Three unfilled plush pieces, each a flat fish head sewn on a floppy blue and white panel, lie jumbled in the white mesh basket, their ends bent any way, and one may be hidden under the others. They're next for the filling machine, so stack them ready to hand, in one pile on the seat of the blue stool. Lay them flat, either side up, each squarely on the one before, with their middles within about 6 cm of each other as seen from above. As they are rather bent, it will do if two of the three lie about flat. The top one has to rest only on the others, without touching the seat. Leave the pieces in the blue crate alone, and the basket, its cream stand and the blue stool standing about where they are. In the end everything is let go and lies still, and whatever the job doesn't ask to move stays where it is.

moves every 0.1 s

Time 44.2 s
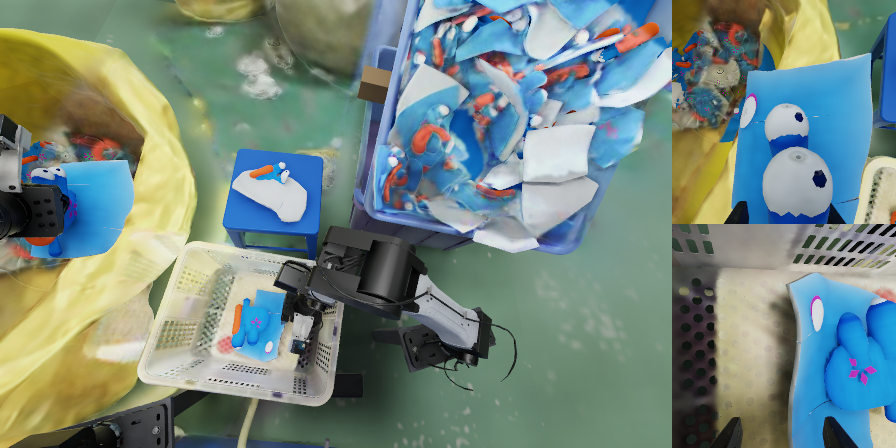C567 R494704255467585459406472518048 L402608297469579553595528513040

R493491500498500504500
R498497499
hold
R501501500
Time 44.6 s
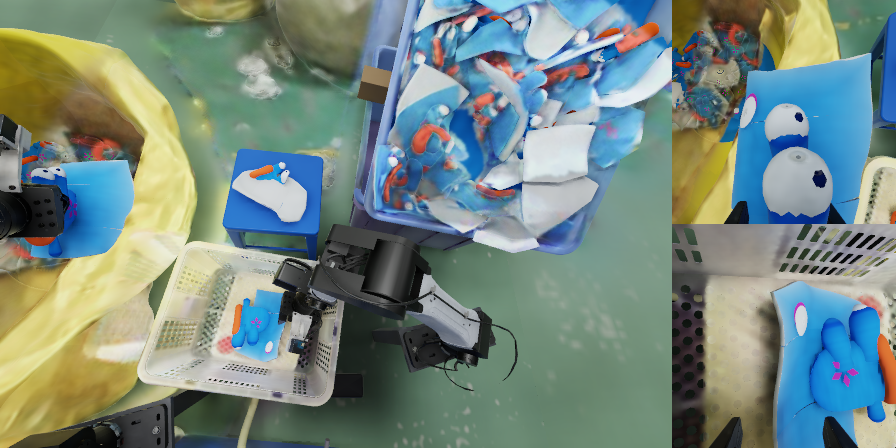C567 R492702255465583458407470519048 L402608297469579553595528513040

R502502500
R501502500
R502502500
R501502500
R501502500
R501502500
hold
R501502500
R501502500
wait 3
R498508498
R495514495
R491524491
R489530488499501500500
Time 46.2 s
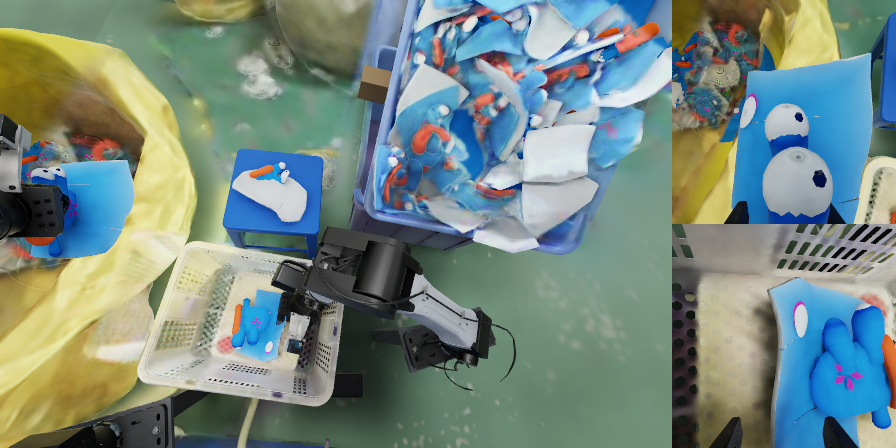C567 R490706254465583457407470519048 L402608297469579553595528513040

R488530486
R488526488
R488520491
R488517492
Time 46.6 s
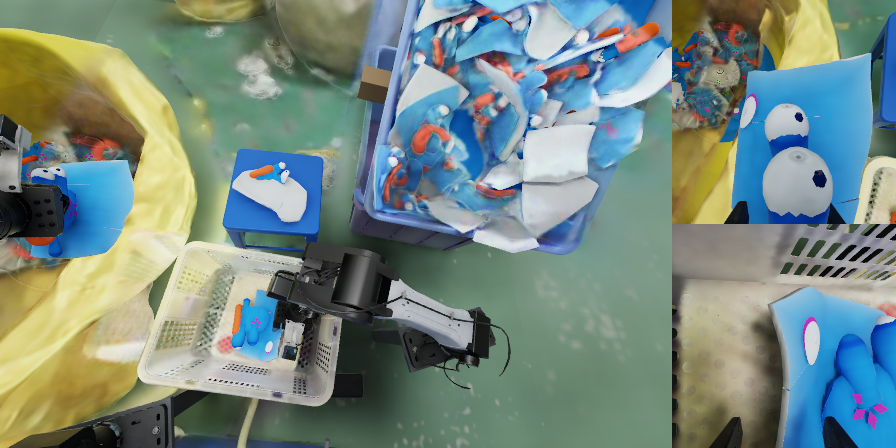C567 R487714250465583456407470519048 L402608297469579553595528513040

R491514494
R495512495
R498509497
R499507499
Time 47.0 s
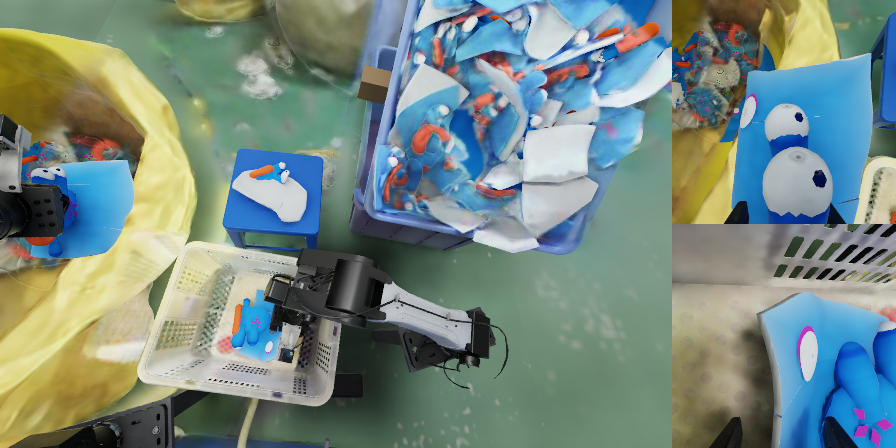C567 R485716249464582456407469519048 L402608297469579553595528513040

R500505499
R500505499
R501505499
R501505499
R501504499
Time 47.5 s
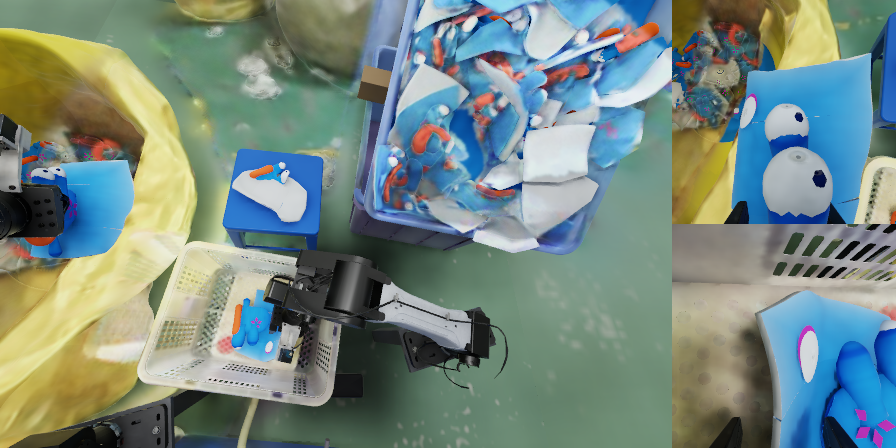C567 R485717249464583457407469520048 L402608297469579553595528513040

R501503499
hold
hold
hold
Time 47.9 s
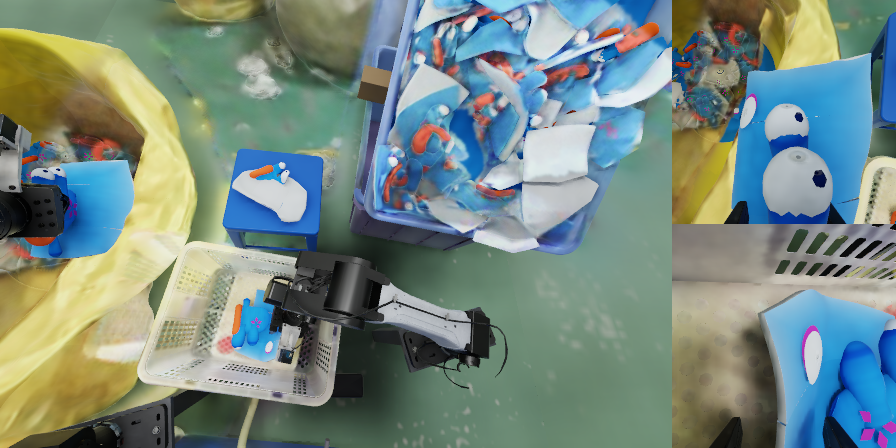C567 R485718249464583458407470520048 L402608297469579553595528513040

hold
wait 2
R501500500500500500460
R501500500500500500460
R501500500500500500472
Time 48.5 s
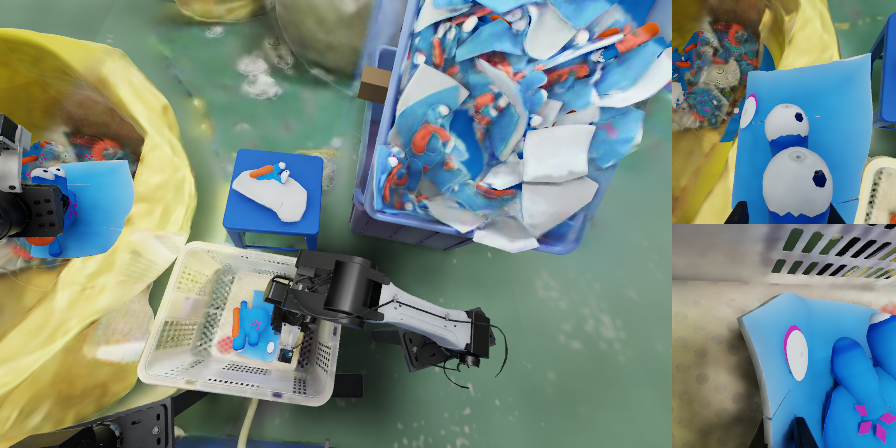C567 R485717249463583457407469520014 L402608297469579553595528513040

R502501499500500499486
R502501499501500499487
R502502499501500498488
R502502499501500498489
R502502499
R502502499
R502502499
R502502499
R502502499
R503496501
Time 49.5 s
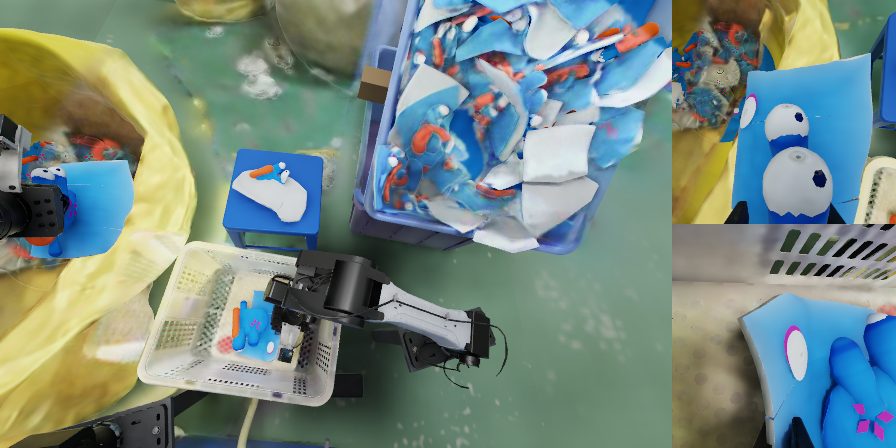C567 R485717249462582457407468520011 L402608297469579553595528513040

R503490504
R502478508
R504469512
R508465513501499496492
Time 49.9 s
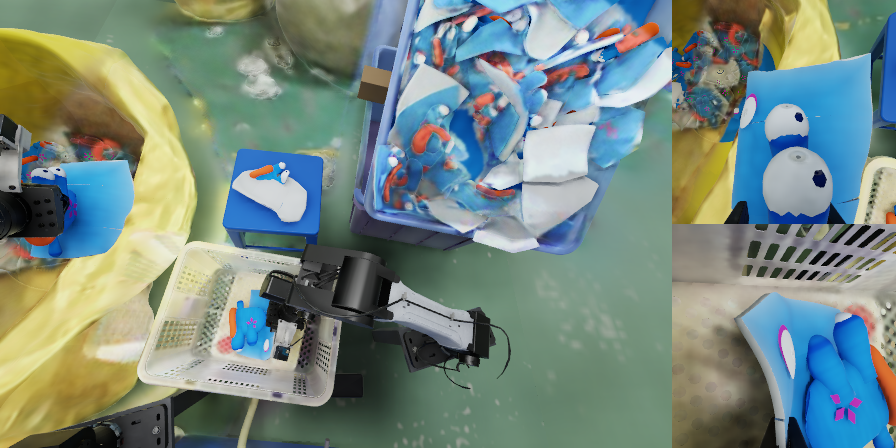C567 R481710251459581458409464520005 L402608297469579553595528513040

R515468511499499493495
R517476509499499493500
R509478509500499497500
R504482505
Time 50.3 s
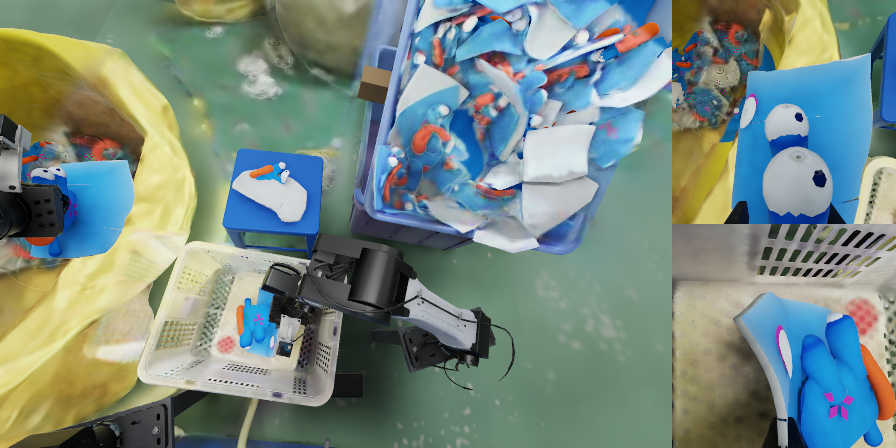C567 R485705253465583458407471520004 L402608297469579553595528513040

R501485504
R499487504
R497487504
R496486505
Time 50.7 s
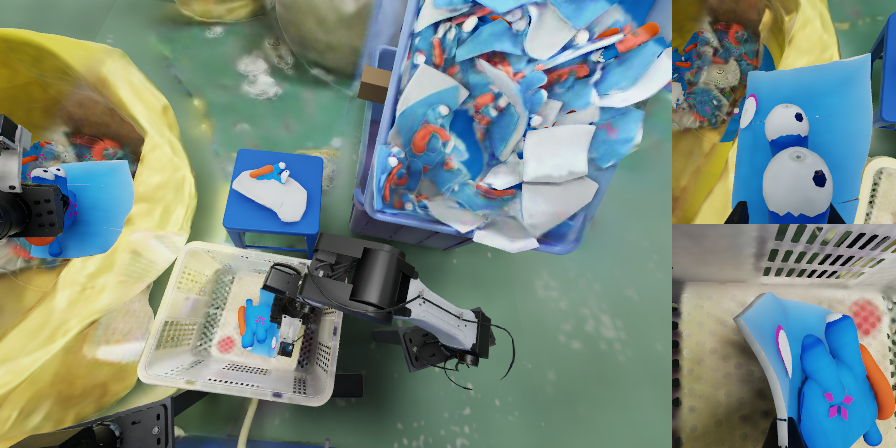C567 R486705253466584457406472520004 L402608297469579553595528513040

R496486505
R495488504
R496492503
R500498500
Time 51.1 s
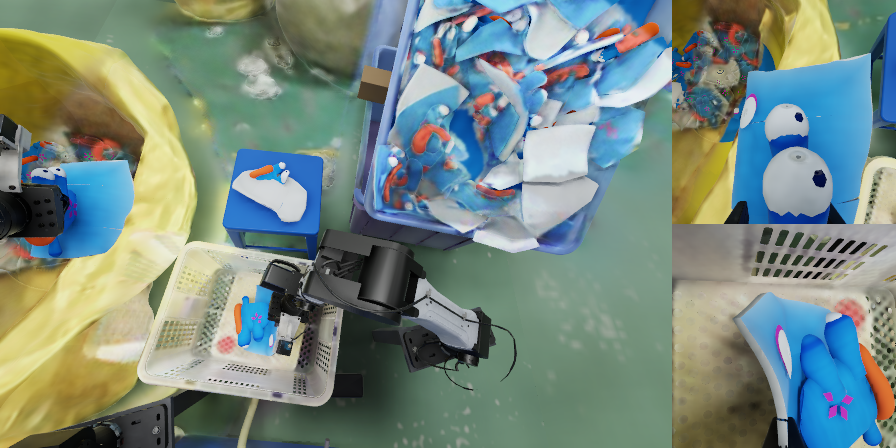C567 R485701254464583458407469519004 L402608297469579553595528513040

R502501499
hold
hold
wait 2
R498487499500504499497
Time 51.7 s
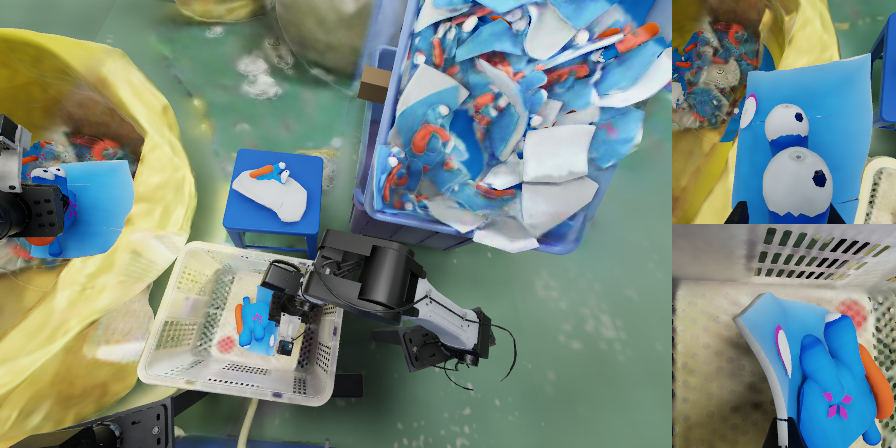C567 R485701254464583458407469519003 L402608297469579553595528513040

R495474497501507498497
R490449496502513496497
R483430496504518495497
R483421493505521493497
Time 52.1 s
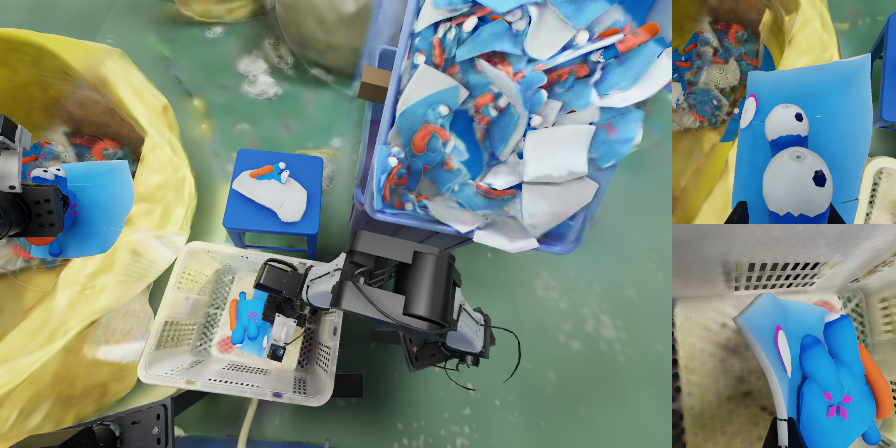C567 R483688254462584462408470526003 L402608297469579553595528513040

R487422493505524491497
R493429499504527487497
R492432506505530485497
R488439523506534486497
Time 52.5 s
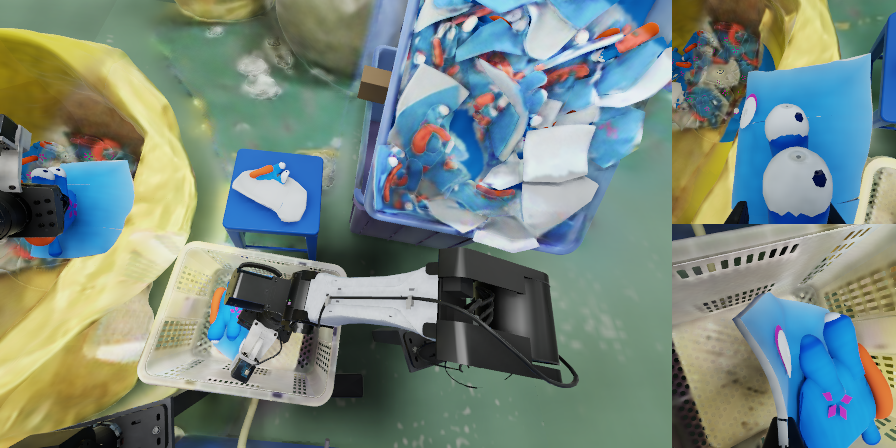C567 R475658252458588477416472546003 L402608297469579553595528513040

R488446535508538487497
R491466550510541491497
R493482559512544494497
R492498572513544497497
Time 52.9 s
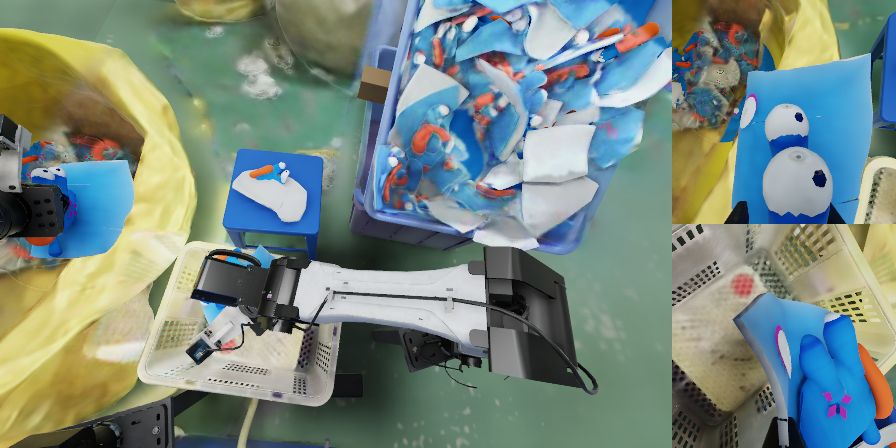C567 R471645264460592499435472571003 L402608297469579553595528513040

R486506584515545500497
R481514590516544502497
R481520591516544503497
R481520587517543504497
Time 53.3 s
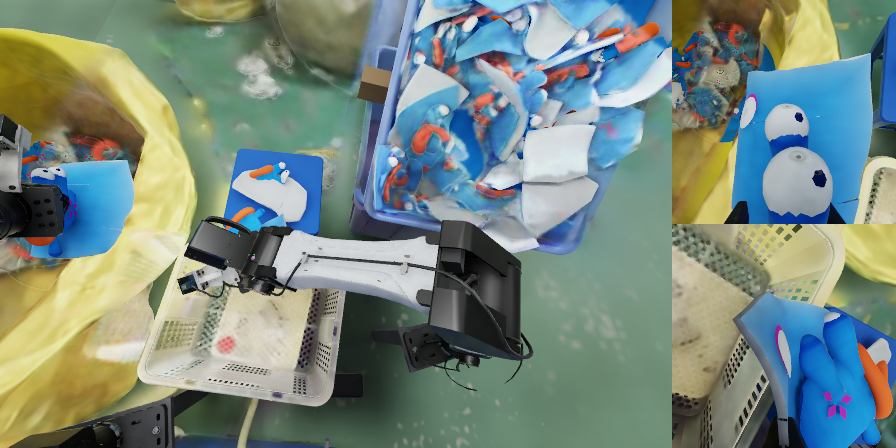C567 R468650289467591526468463587003 L402608297469579553595528513040

R480516586519543506497
R482516586518538509497
R486519587516533510497
R493525587515530512497
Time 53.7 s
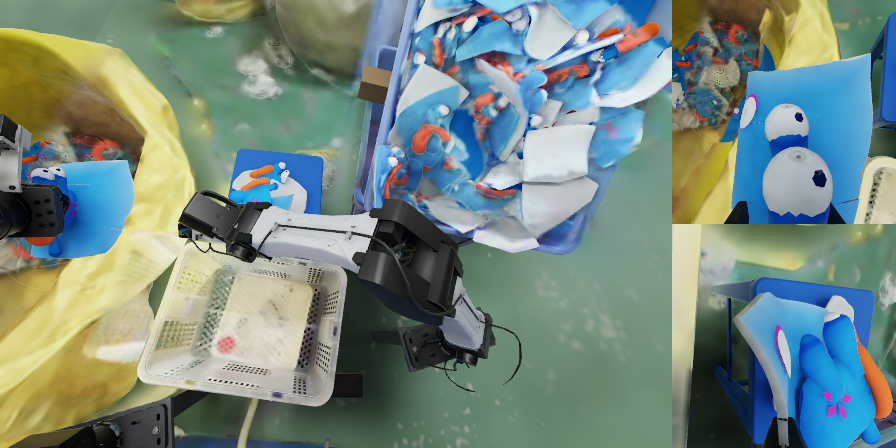C567 R464656309475586545496453588003 L402608297469579553595528513040

R496528588515528513497
R497532579515525513497
R495533573515523514497
R492533549513516511497
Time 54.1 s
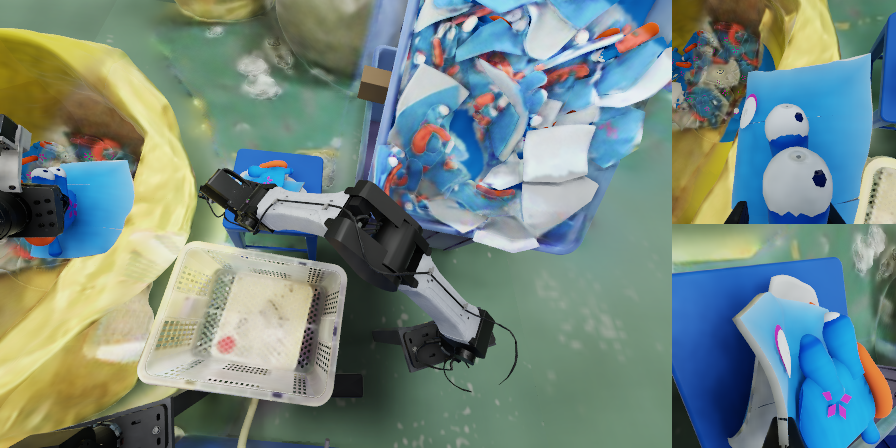C567 R466670335482579559524445580003 L402608297469579553595528513040

R491532530510511509497
R491525515508507507497
R489518510507504506497
R489511509507504506497
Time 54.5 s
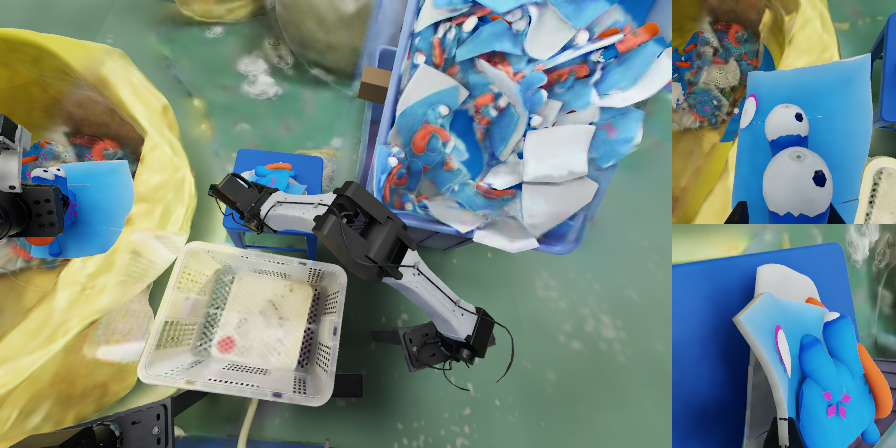C567 R467679339484577561529444578003 L402608297469579553595528513040

R489509509507503505497
R490507508506503505497
R490506506505503504497
R491506505505502504497
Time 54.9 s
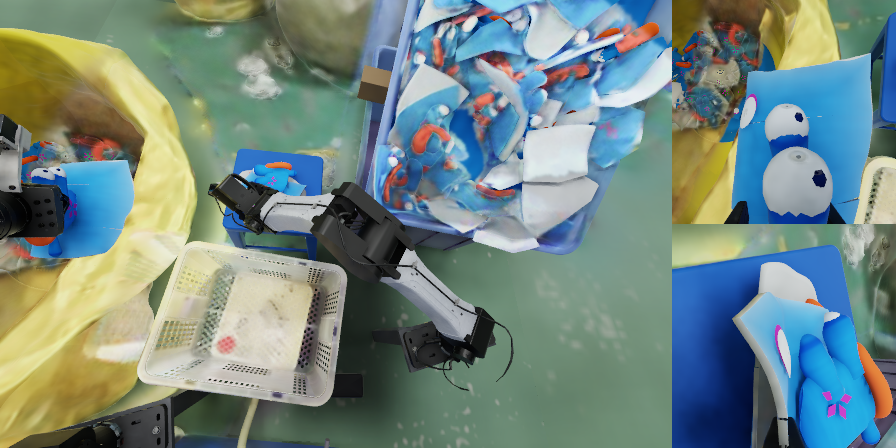C567 R466680340483576563530443576003 L402608297469579553595528513040

R492506505504502504497
R493507504504502503497
R493507503504502503497
R495506502503502502497
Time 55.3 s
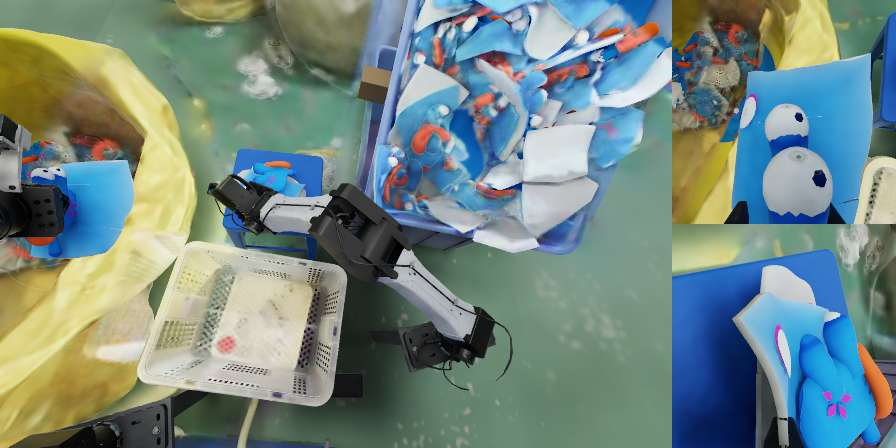C567 R465681341483574565532441574003 L402608297469579553595528513040

R496504501502501502497
R497502500
R497501500
R498501499
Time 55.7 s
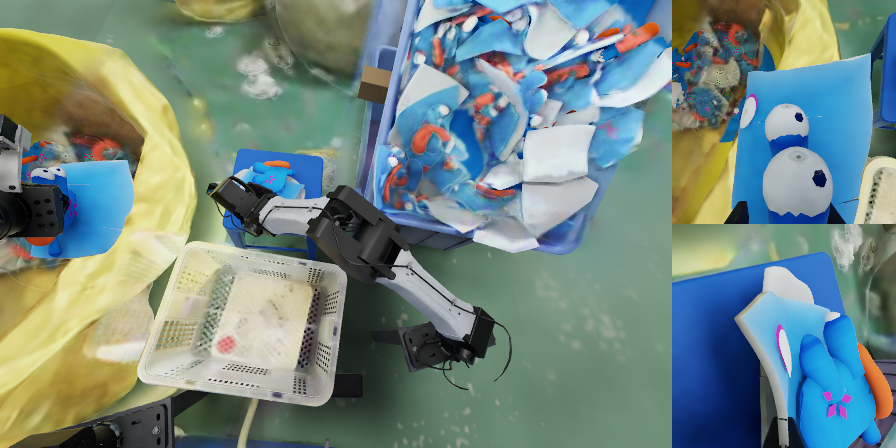C567 R465681342483572567534440573003 L402608297469579553595528513040

R499501499
R499501498
R500501498
hold
R500501499499500500534
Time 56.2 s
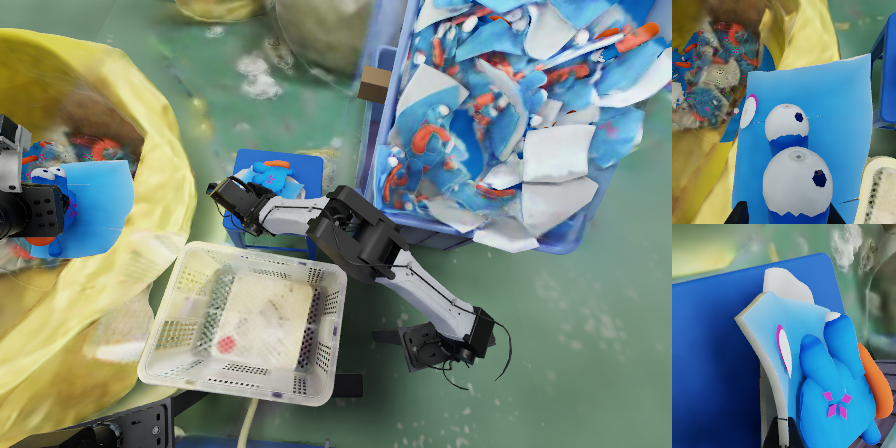C567 R464681342482572567534441573008 L402608297469579553595528513040

R500501499500500500534
R501500500500500499523
R502499501
R502498501
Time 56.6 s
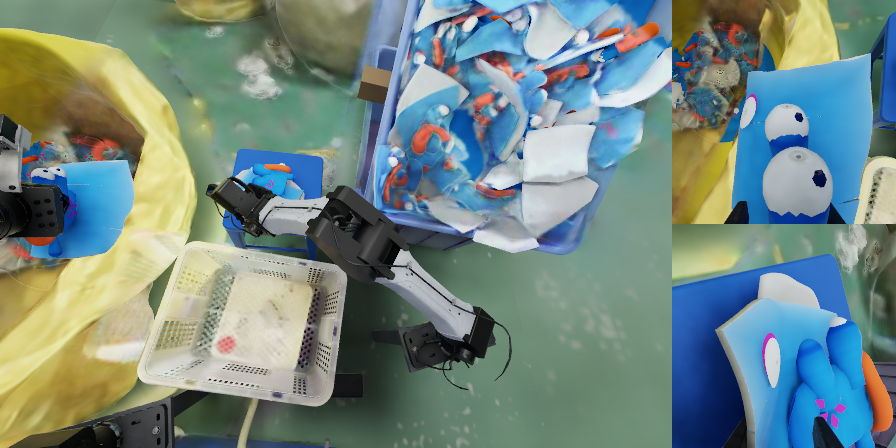C567 R464682341481573566533442574036 L402608297469579553595528513040

R502499501
R502498501
R502498501
R502498501
R502499501
R502499501
R502499501
R501499501
R501498501
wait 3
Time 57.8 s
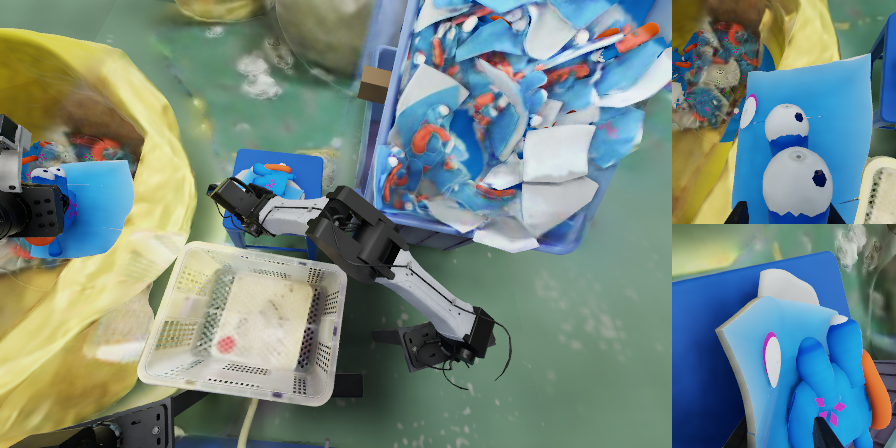C567 R464682341482573566533441574036 L402608297469579553595528513040

hold
hold
hold
R499498501
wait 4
R501494495
R502489490
R508476482500500501500
R512461476499500503500
R522437479499500507500
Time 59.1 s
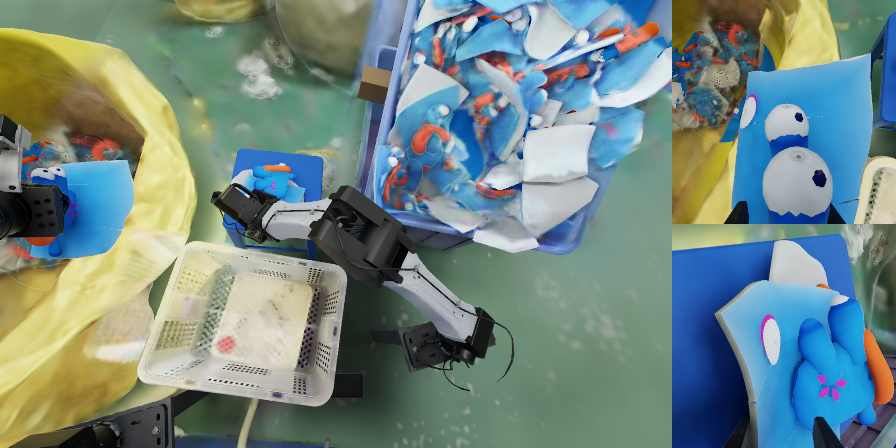C567 R469679335485575564529441576036 L402608297469579553595528513040

R528421485499501511500
R538418490496500516500
R543424493493499520500
R550434495489498522500
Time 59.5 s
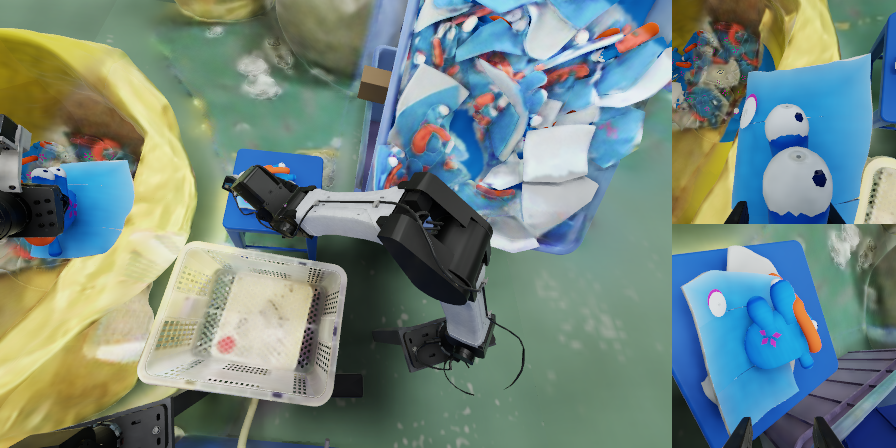C567 R483654332477575562536447577036 L402608297469579553595528513040

R551440493486496522500
R549443489485493523500
R547444484485491522500
R550449480483490522500
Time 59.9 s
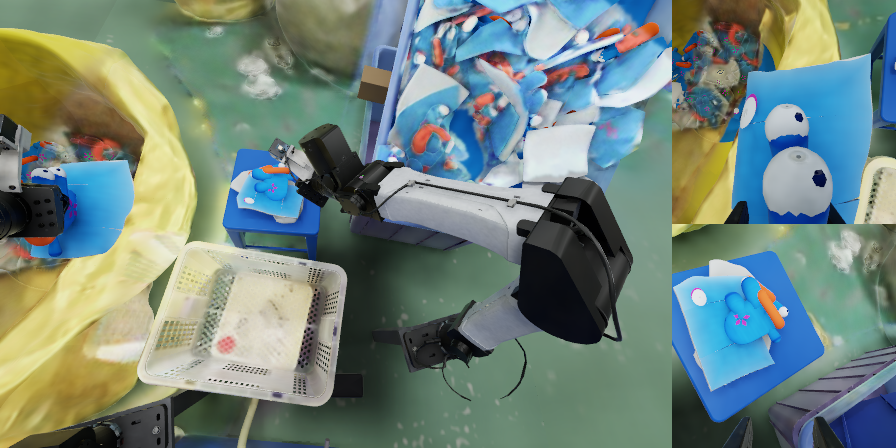C567 R503633334461573556548464580036 L402608297469579553595528513040

R552453477481489522500
R556461475481488519500
R559467473482488516500
R552481471483487513500
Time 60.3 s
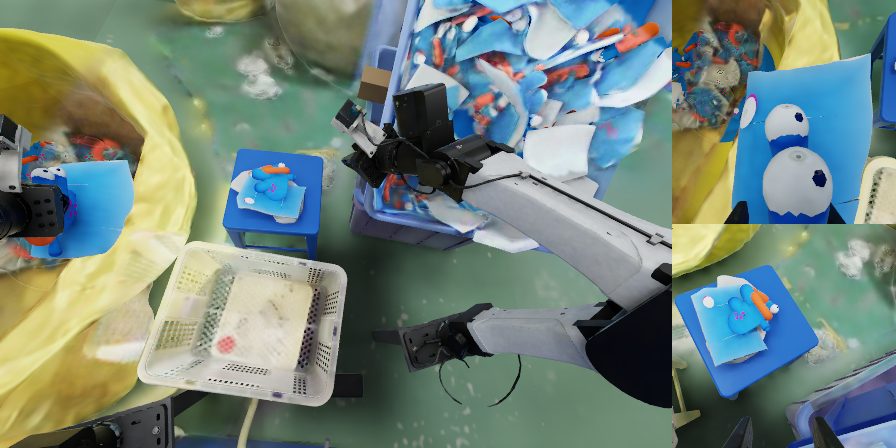C567 R525616334447571547552483584036 L402608297469579553595528513040

R545490471484487512500
R530496473486487511500
R519495476489488511500
R504491480494489510500
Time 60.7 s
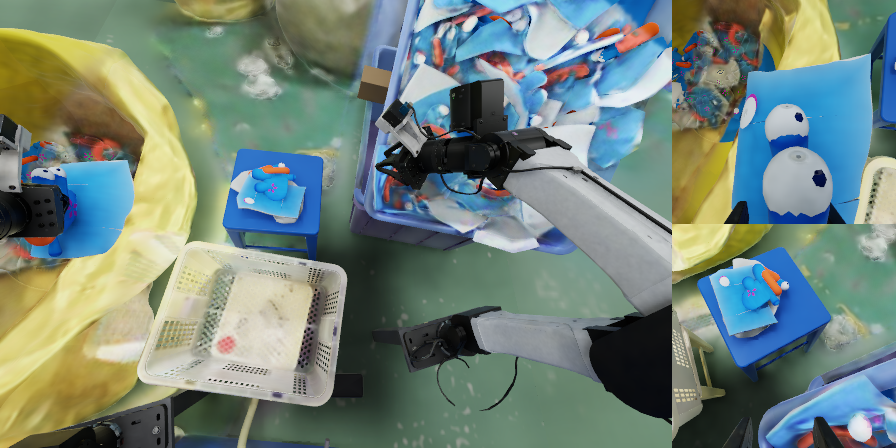C567 R540617331441573536549497587036 L402608297469579553595528513040

R495490484497491508500
R491490487499492507500
R492490490499494506500
R493490492500495506500
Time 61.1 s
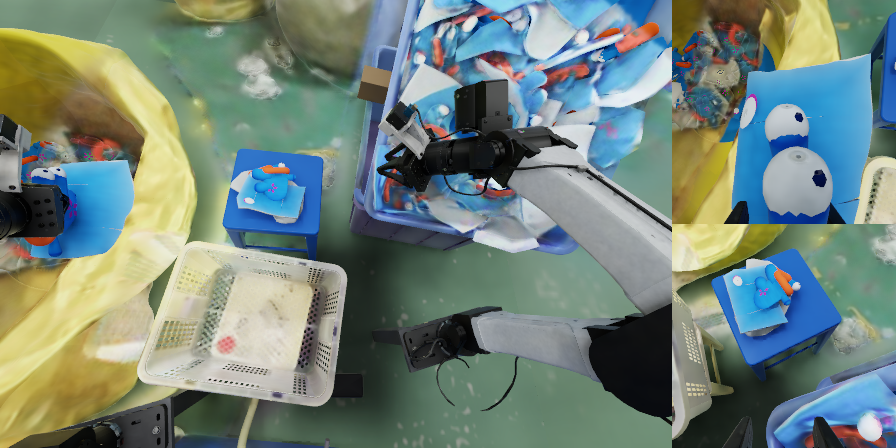C567 R539616329438572532545500589036 L402608297469579553595528513040

R493491493500496505500
R494493493500497504500
R496494495500498503500
R498497497
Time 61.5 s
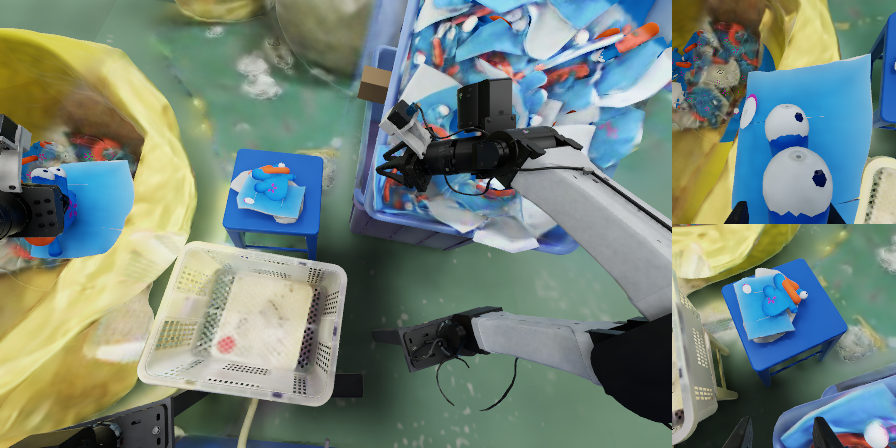C567 R538614328435569530543501590036 L402608297469579553595528513040

hold
hold
hold
hold
R501502501
R501502501
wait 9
L510505507499506500490
L520509514497511500490
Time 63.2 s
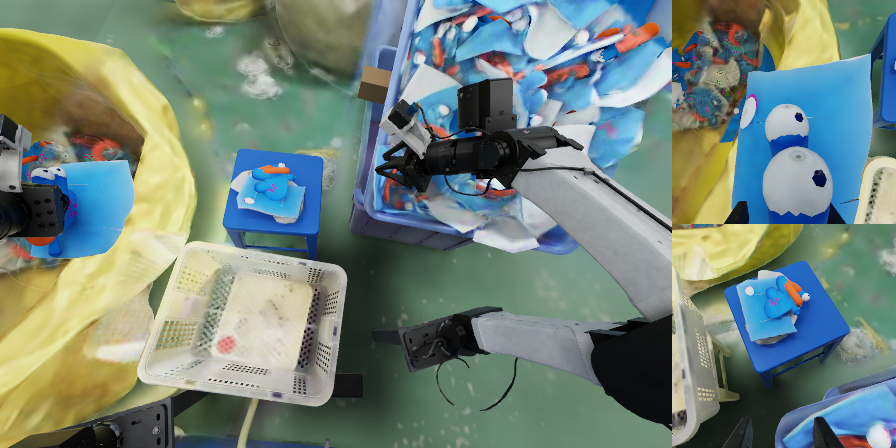C567 R537614327434569530542501591036 L402609297470579553595528512040

L539518529495521500490
L554523541494530499490
L562525548495534499490
L563525549496534498490
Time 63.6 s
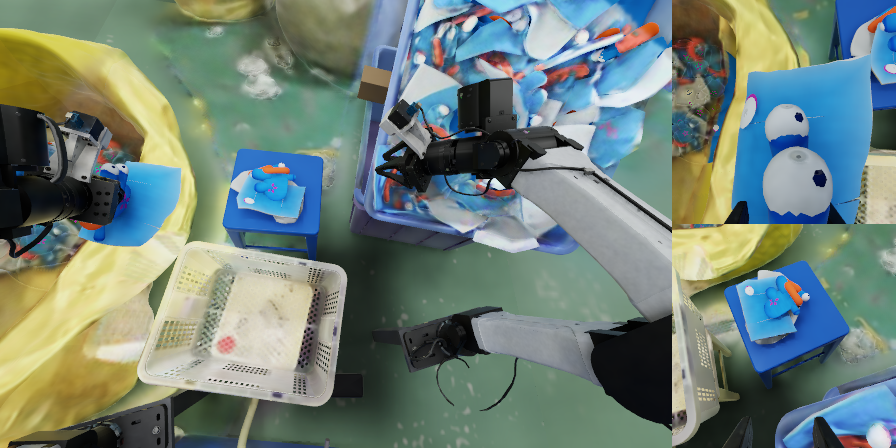C567 R538614327434569530542501591036 L417618308484584551595527484040

L564525549499536498490
L564526548502538497490
L564528547503539496490
L564529548504539496490
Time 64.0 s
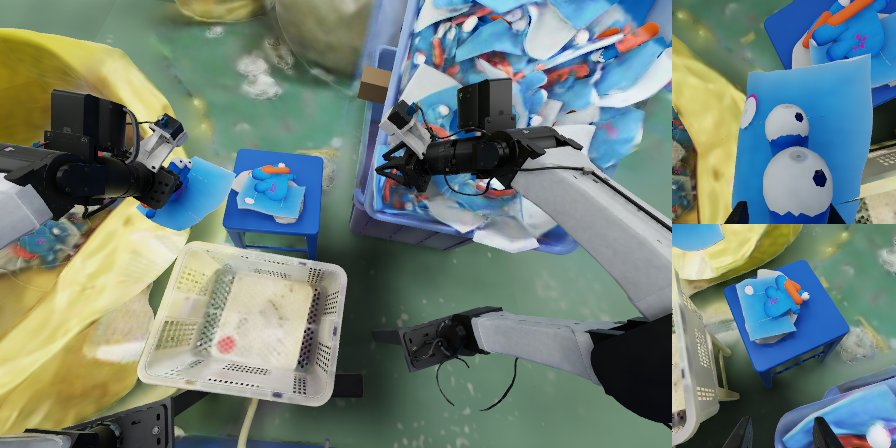C567 R538614328434569530543501590036 L435630323504586551584525451040

L565529548505541495490
L565529546505542494490
L564531544506540495490
L564533542507536495490
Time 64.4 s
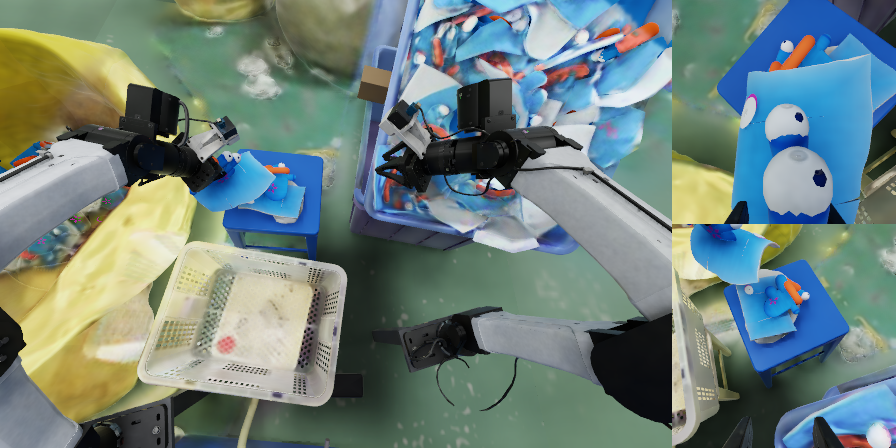C567 R538614328434569530543501590036 L452641339525584548562524425040

L558536535507533495490
L552539529506531495490
L534538517505523496490
L521536506503515496490
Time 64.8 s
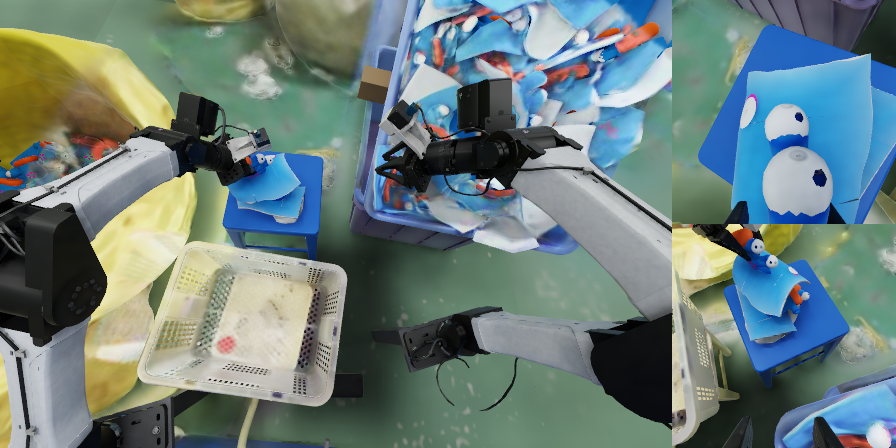C567 R538614328434569530543501590036 L465654348539581544542527413040

L512529498501509497490
L509524497501506497490
L508522496500504497490
L507523494498504497490
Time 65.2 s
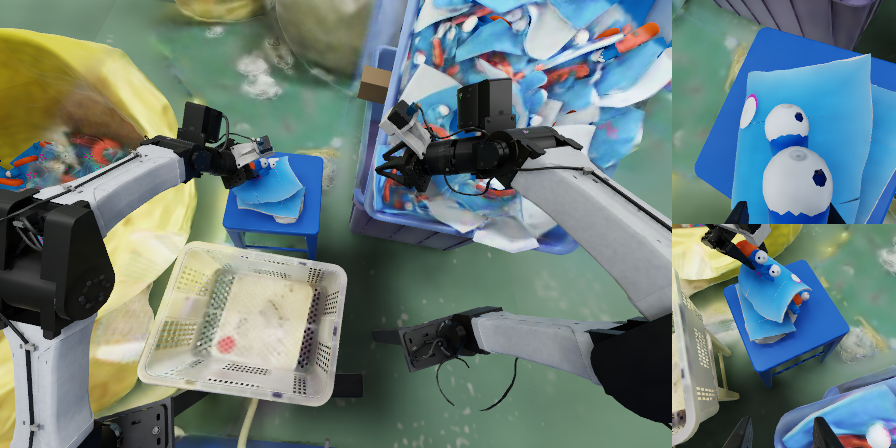C567 R538614328434569530543501590036 L466659350541579545539530413040

L506519494497503497490
L506516493497503498490
L506512493497503498490
L506511493497503498490
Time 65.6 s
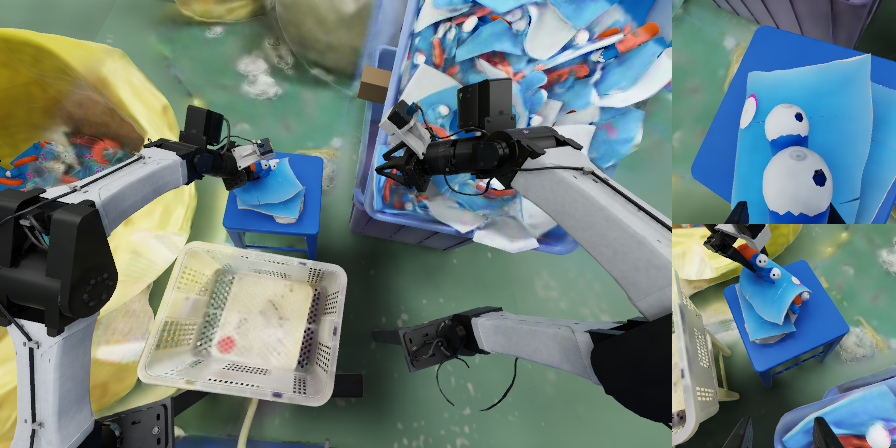C567 R538614328434569530543501590036 L467660350541579545539530413040

L505511493497503498490
L505511493497503498490
L504511493497503498490
L503509494498502499490
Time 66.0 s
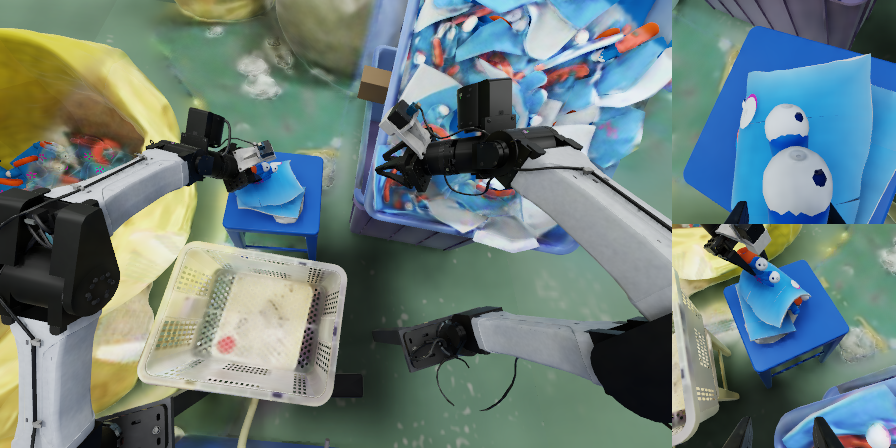C567 R538614328434569530543501590036 L467662349543579543538528412040

L502505496
L501503497
L501502498
L501502498
L501502498
L500502498
L500502498
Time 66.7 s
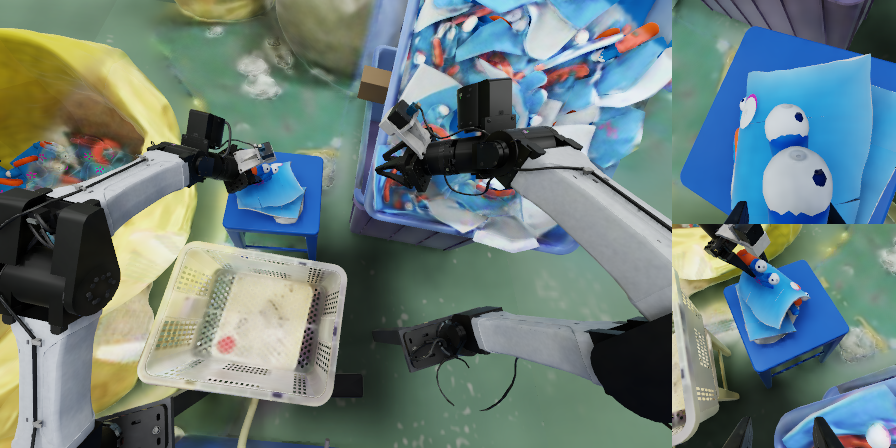C567 R538614328434569530543501590036 L468663348544579543537528411040

L499502498
L500502498
L499502498
L500501499
hold
L500501499499500500534
L499501499499500500534
L499501499499500500530
L499498502
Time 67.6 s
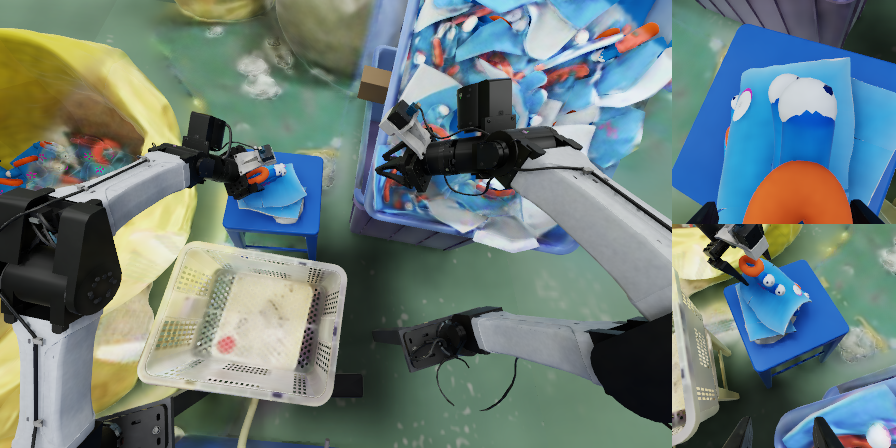C567 R538614328434569530543501590036 L468664347545580541537525410073

L499496503
L499496504
L499496504
L499496504
L500496504
L499496504
L499496504
L499496504
L500496504
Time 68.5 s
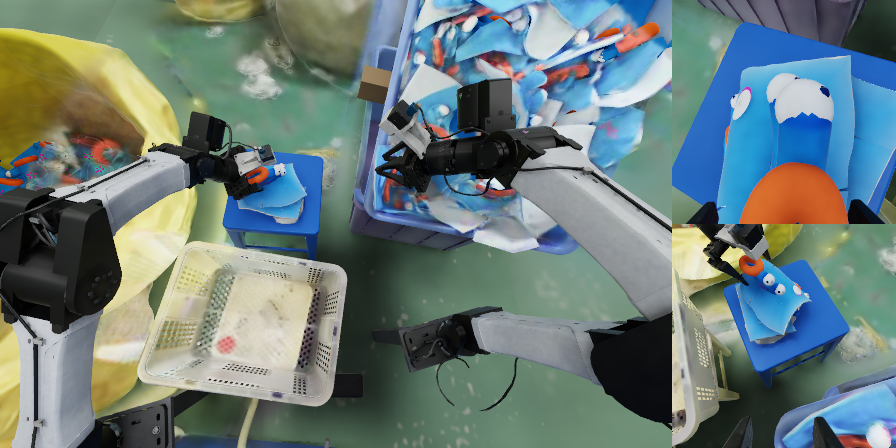C567 R538614328434569530543501590036 L468664347544580541537525410073

L500496503
L500496503
L500496502
L501496502
L500497501
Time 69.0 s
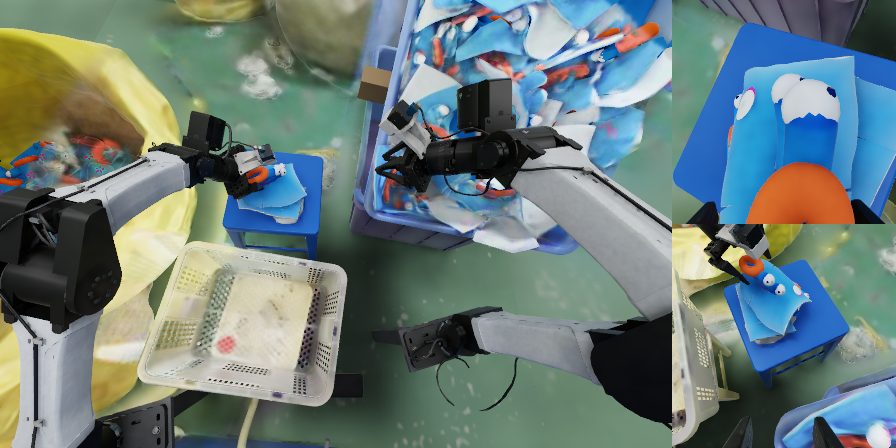C567 R538614328434569530543501590036 L468664348544580542537526411073

L501497501
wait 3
L497493497
L493488495
L489476489
L485464483
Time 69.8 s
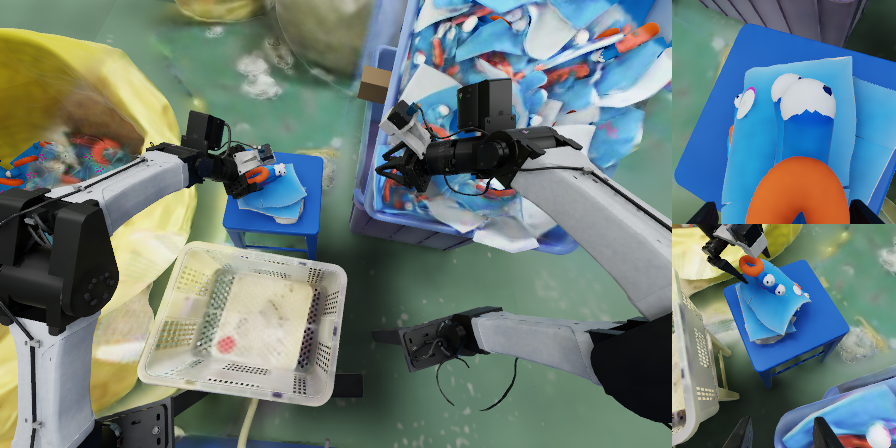C567 R538614328434569530543501590036 L467662346544580541537526411073

L480442481
L477427481
L480429480
L484440477
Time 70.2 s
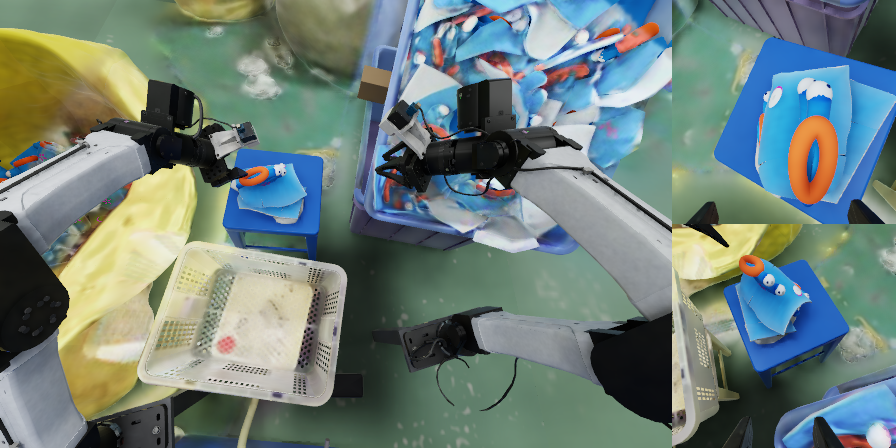C567 R538614328434569530543501590036 L460640344543578546538530413073

L489459478496502499500
L493472481495502499500
L495483484496502499500
L497489488497502498500
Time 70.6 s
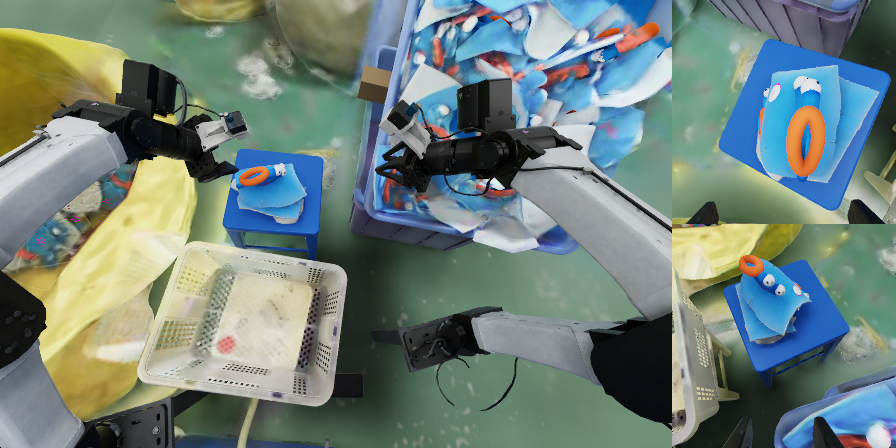C567 R538614328434569530543501590036 L458633341542579543537528412073

L499490491
L499490493
L500489494
L500489495
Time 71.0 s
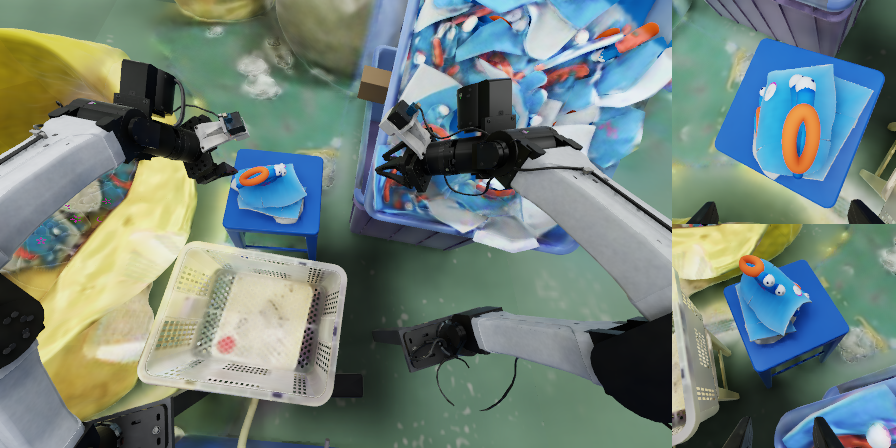C567 R538614328434569530543501590036 L458633340543580542537527411073

L500490496
L500494497
L500498498
L500502499
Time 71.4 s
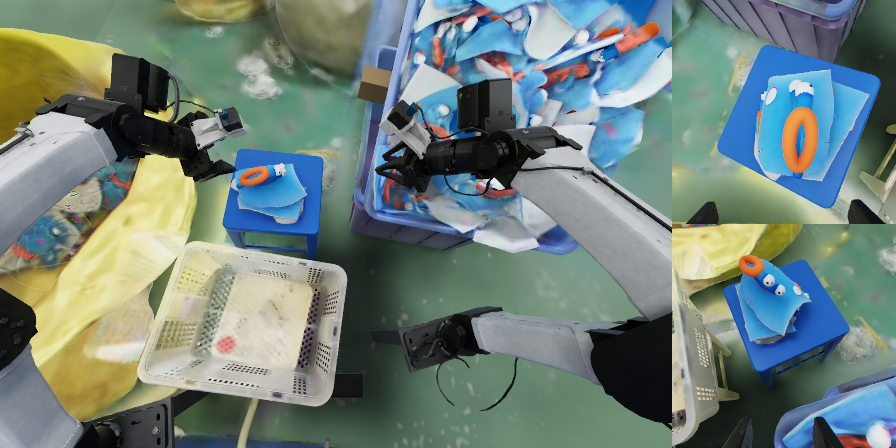C567 R538614328434569530543501590036 L458630339545579542537527411073

L500504499
L500503499
L500503499
L500503499
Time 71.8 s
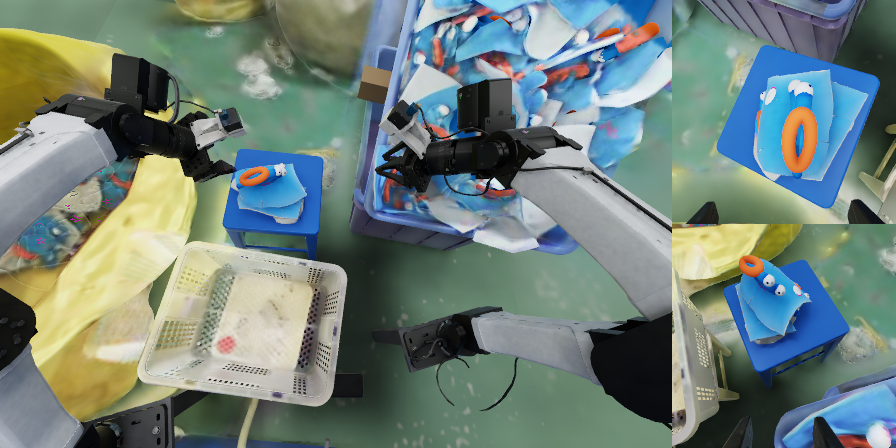C567 R538614328434569530543501590036 L458630339545579542537527411073

L499503500
L500503500
L500503500
L500503500
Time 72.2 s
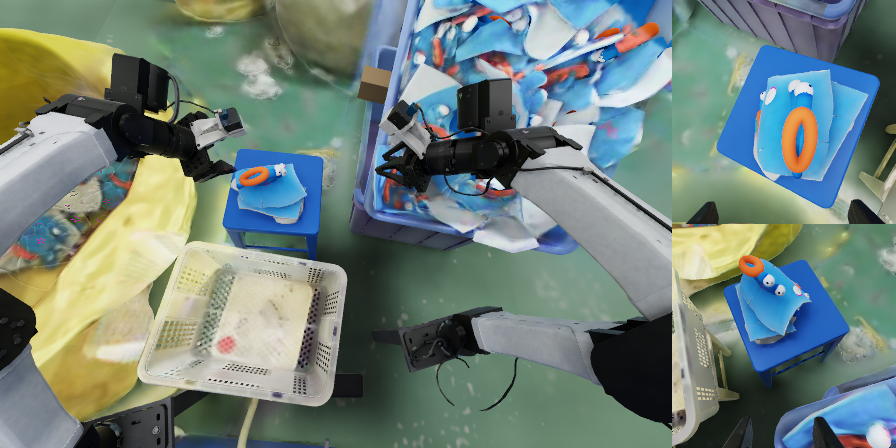C567 R538614328434569530543501590036 L458630339545579542537527411073

L500503500
L499503500
L500503500
L500502500
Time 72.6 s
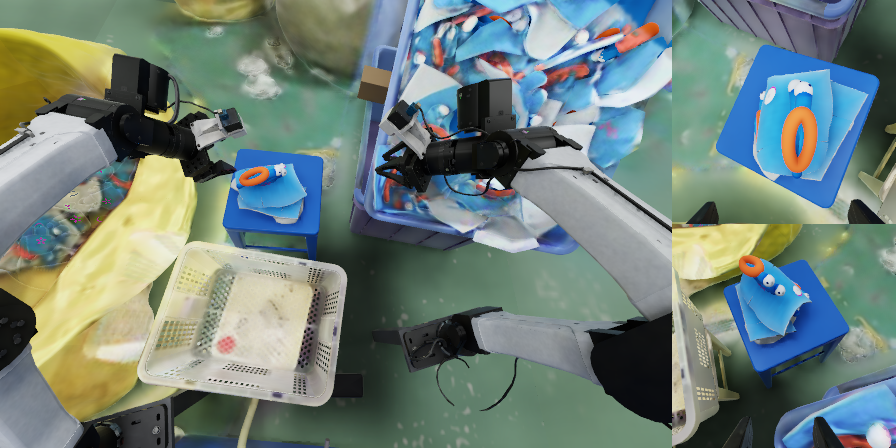C567 R538614328434569530543501590036 L458630339545579542537527411073

L500502500
hold
hold
hold
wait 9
done
